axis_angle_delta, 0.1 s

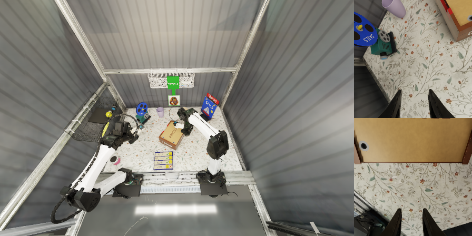R 287 -137 175, 0 0 -100, 87 -49 0, 30. L 269 245 228, 63 -14 -77, -68 -57 -45, 36. Camera -135 -67 901, 63 1 -78, -2 -100 -2

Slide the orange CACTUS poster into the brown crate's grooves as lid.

done
